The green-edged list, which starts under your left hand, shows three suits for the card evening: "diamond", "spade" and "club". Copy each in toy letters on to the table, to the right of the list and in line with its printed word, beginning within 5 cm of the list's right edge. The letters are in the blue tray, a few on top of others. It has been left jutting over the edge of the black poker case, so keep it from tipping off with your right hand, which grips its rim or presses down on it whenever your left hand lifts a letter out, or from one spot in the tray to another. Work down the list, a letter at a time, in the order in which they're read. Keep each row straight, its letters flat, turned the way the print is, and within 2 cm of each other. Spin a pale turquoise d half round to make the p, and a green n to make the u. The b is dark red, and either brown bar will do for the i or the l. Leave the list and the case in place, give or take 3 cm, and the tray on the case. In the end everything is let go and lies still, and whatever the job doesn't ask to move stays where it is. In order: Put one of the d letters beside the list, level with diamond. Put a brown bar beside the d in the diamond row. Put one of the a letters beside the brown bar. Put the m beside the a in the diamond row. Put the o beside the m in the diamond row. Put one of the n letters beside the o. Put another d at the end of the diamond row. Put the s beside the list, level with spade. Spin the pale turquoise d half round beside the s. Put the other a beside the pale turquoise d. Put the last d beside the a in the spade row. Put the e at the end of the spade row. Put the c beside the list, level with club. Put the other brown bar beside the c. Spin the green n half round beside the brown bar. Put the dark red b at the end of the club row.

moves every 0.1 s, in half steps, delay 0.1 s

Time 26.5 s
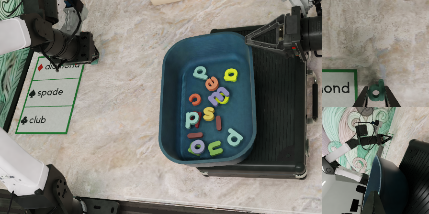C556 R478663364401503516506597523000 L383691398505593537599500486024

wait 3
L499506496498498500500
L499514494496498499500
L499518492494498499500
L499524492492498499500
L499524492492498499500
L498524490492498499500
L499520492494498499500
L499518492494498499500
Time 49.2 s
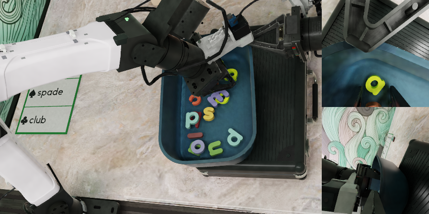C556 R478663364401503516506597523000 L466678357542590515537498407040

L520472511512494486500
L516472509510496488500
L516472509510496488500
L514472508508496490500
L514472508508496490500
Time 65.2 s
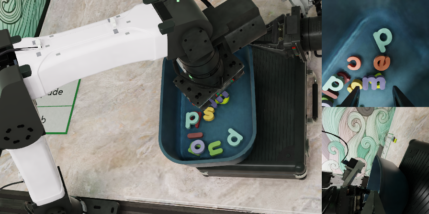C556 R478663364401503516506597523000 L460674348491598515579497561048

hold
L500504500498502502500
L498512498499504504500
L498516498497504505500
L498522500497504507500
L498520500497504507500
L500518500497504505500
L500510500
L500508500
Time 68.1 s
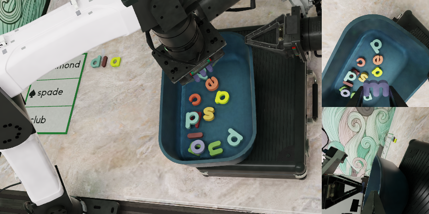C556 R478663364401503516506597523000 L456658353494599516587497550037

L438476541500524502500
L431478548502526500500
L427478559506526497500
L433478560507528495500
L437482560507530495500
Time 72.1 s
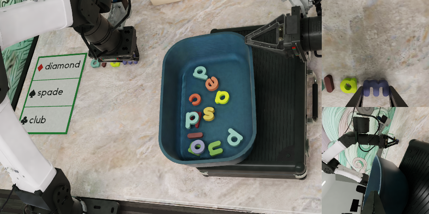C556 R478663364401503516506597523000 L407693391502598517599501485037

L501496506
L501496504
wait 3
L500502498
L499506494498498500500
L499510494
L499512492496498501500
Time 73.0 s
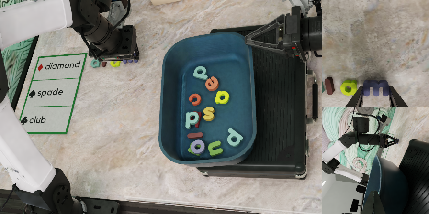C556 R478663364401503516506597523000 L407693392502598518599500485036

L499512492
L499512492
L499514492
L499514492
L499512494
L499512494
L499512494494500501514
L499510494496500501508
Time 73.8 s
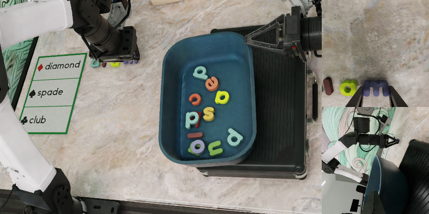C556 R478663364401503516506597523000 L407694392502598518599500485039

L499506496
hold
L501480504504500499500
L504462510510500496500
L506436501510500496500
L511410494510500496500
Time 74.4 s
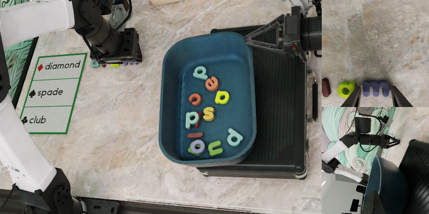C556 R478663364401503516506597523000 L407695391502599517599500485045

L525386471506498497500
L539376455500498498500
L551376432494498499493
L552384414488496502493
L548392400484492503500
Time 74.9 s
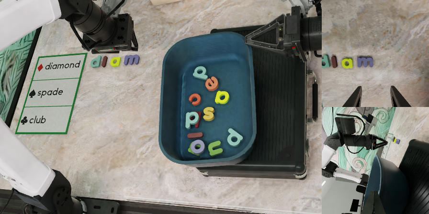C556 R478663364401503516506597523000 L413677386504598518599498486040

L547396394482490503500
L541410399484490503500
L536424404486490502500
L531438409486490502500
L533448411488490502500
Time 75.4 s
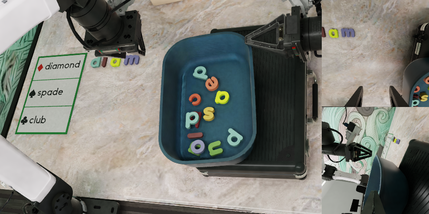C556 R478663364401503516506597523000 L425662369503600509599498488039

L536454415490492500500
L538458414492492499500
L538464416492490499500
L542468416493490497500
L540472416493490497500
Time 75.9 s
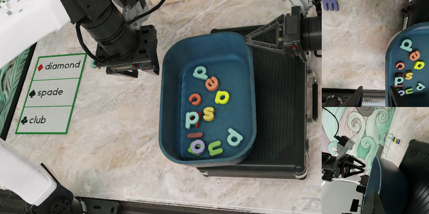C556 R478663364401503516506597523000 L434658353502600502600499490039

L541474418493490497500
L541476418493490497500
L543476420493490497500
L543482420491490497500
L543490420489488498500
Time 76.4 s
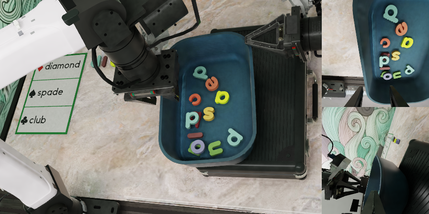C556 R478663364401503516506597523000 L443657337502600497600498493039

L533496435492490499500
L529522446490490500500
L525538457490490500500
L517538469492492499500
L513542480494496499500
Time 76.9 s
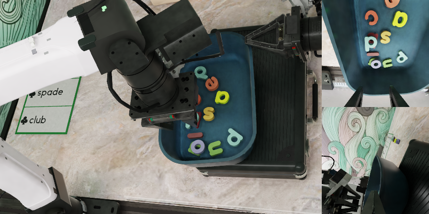C556 R478663364401503516506597523000 L450660326503600491600497498039

L510538488
L507538491
L507534493498500498500
L507526495
L507522495
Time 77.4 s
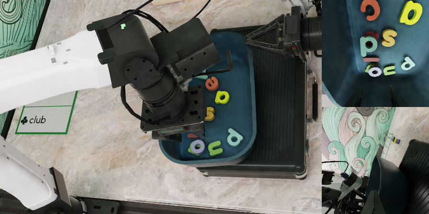C556 R478663364401503516506597523000 L451668325503599489600497500039

L503518495
L499518494
L499518494
L499520494
L499514494
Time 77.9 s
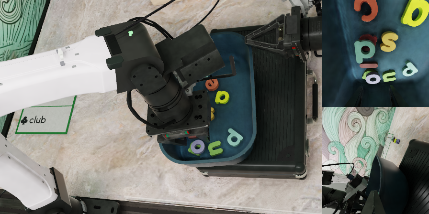C556 R478663364401503516506597523000 L451672324504599488600496500039

L499508494
L497502494
L497500494
L495500495
L495500493
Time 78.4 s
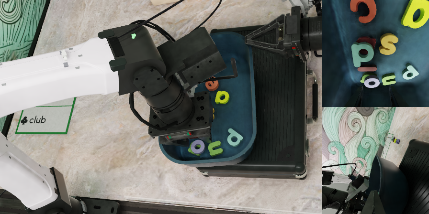C556 R478663364401503516506597523000 L452674325505599489600495500039

L495500493
L495500495
L495500497
L494500499
L496500499
hold
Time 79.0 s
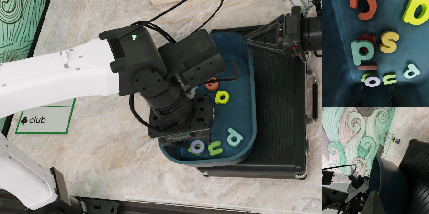C556 R478663364401503516506597523000 L451674324504599488600496500039

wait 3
L498508500499498504500
L496514501499496506500
L496520501497496509500
L496520501497496509500
L498514500499496506500
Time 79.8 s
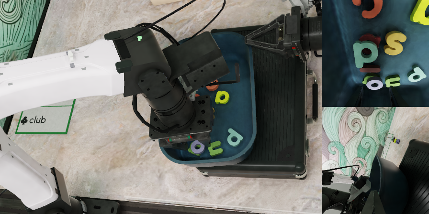C556 R478663364401503516506597523000 L451676324501599487600499500039

L498508500
hold
hold
hold
hold
hold
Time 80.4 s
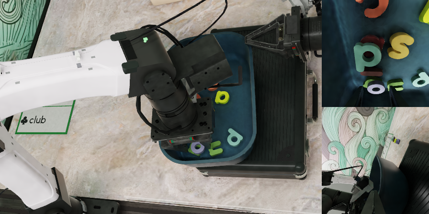C556 R478663364401503516506597523000 L450677323499599486600501502039

hold
hold
hold
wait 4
L500502502500500500483
L502502502500500500483
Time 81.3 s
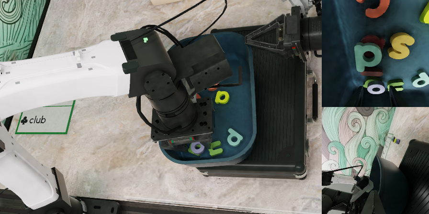C556 R478663364401503516506597523000 L450677323499599486600501502035

L502502502500500500491
L502500502
L504482501503500491500
L507462503505500485500
L504436501505498485500
L502410502504494487500
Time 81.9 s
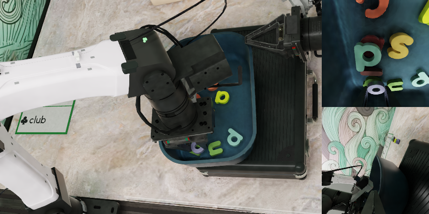C556 R478663364401503516506597523000 L450676323500599487600500502025

L495392509503482491500
L491382518501472496500
L470400536500462498500
L452418553498456500500
L455448542498466502500
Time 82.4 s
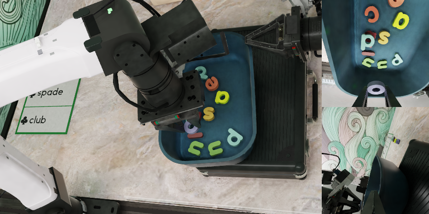C556 R478663364401503516506597523000 L451660328507599490599495515025

L457462546498470500500
L461470555500474498500
L459472568499472496500
L459474578501472496500
L462476576501474496500
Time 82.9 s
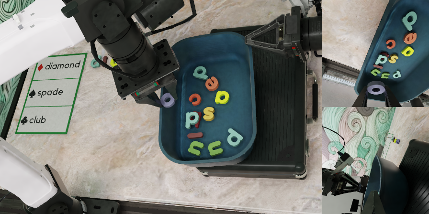C556 R478663364401503516506597523000 L442656340506599490593498537025

L462482576499478496500
L463486578499478496500
L461488578499478496500
L463488578499478496500
L465494577499478496500
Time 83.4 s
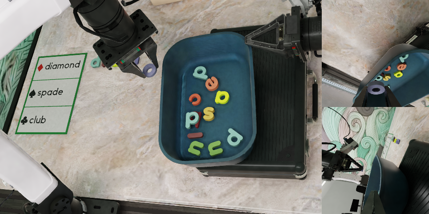C556 R478663364401503516506597523000 L434656357508599491584498555025

L466502575499478496500
L466510573499478496500
L470520570501476496500
L474530572503476493500
L476536571503476493500
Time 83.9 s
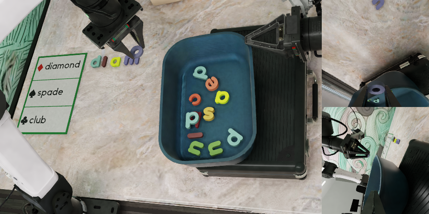C556 R478663364401503516506597523000 L425660371508599491573500569025

L479548569503474493500
L481558564503470493500
L484562558503470493500
L485568553503468493500
L485570553503468493500
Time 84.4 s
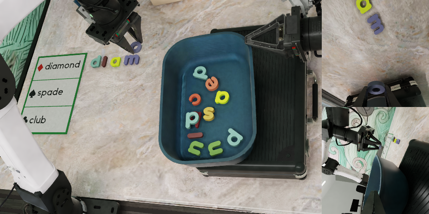C556 R478663364401503516506597523000 L419672382509599492560501580025

L488568551505470493500
L495544539505478493500
L498536533505478493500
L500530526505478493500
L498536521503476493500
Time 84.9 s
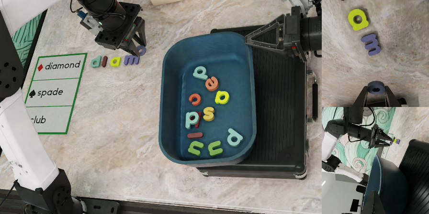C556 R478663364401503516506597523000 L417684388511599495548500588025

L497536517501478494500
L499528516501480494500
L500520514501484494500
L500516510501486494500
L499516506499488494500
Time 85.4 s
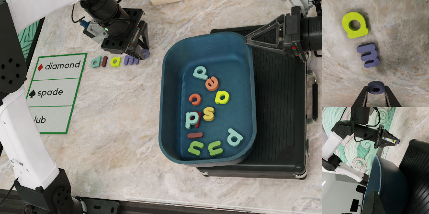C556 R478663364401503516506597523000 L416690390511599496538499592025

L499518506499488494500
L499518506499488494500
L499512504499490496500
L499506504499494496500
L501502504499496496500
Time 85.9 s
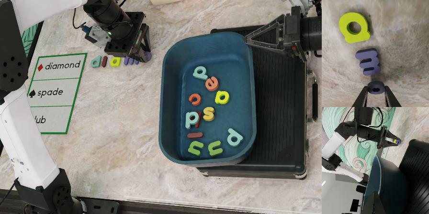C556 R478663364401503516506597523000 L416693391511599497534499594025

L500500502499496494500
L500500502499496494500
L500500500499496494500
hold
hold
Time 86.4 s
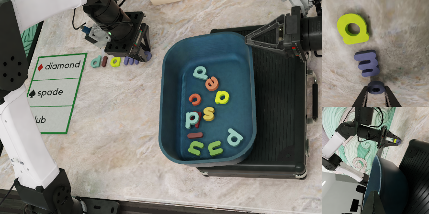C556 R478663364401503516506597523000 L416694391512599497532498595025

hold
hold
hold
hold
hold
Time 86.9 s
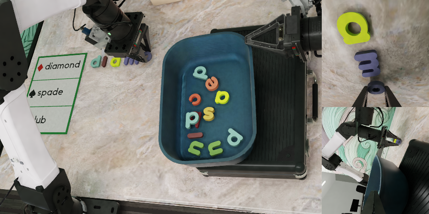C556 R478663364401503516506597523000 L416694391514599497532498595025

L502500500498494502500
L506502497496490503500
L506506497496490503500
L505508495496494503500
L503510495
L503510495
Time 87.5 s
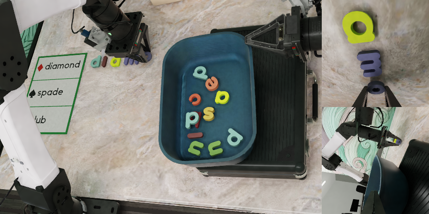C556 R478663364401503516506597523000 L416694391514599497527499596025

L503512495
L503512495496502501500
L503512495
L503512495
L503510495
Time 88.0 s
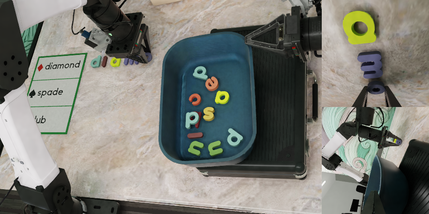C556 R478663364401503516506597523000 L416695391514599496526500597025

L501506496
L504504497498502502510
L504502497498502502510
L504502497498502500507
hold
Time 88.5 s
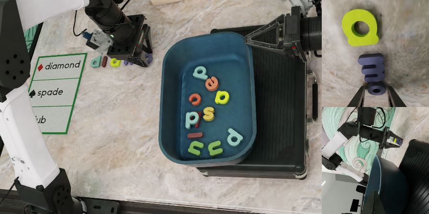C556 R478663364401503516506597523000 L416696390513599495526501596034

L503478506506500497500
L504460511511500496500
L507432505511502496500
L512406498510506496500
L523378478509516494500
L532364460507524495500
L537366433503532495500
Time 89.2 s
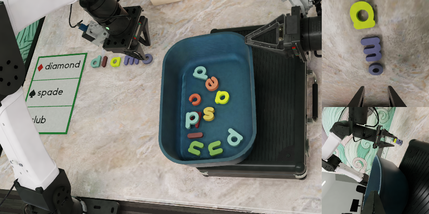C556 R478663364401503516506597523000 L418686389514599497530498595034

L538370416501534496500
L540382404499536494500
L541390397497536494500
L540410404497532494500
L539428410499528496500
